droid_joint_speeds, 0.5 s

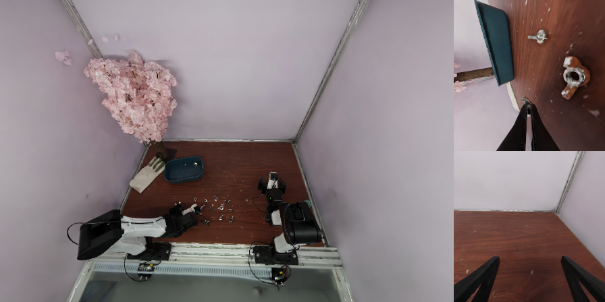R joints 3 89 11 68 10 -1, 363 -318 111, 97 -13 -22, -12 -99 7, 93. L joints -61 77 20 -16 -58 20, 213 205 48, 80 27 -54, -52 -14 -84, 7. Camera -101 -86 930, 63 3 -77, 3 -100 -1

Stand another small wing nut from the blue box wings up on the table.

[0.00, 0.00, 0.00, 0.00, 0.00, 0.00, 0.01, 0.00, 0.24, -0.07, 0.30, 0.00, -0.01, 1.00]
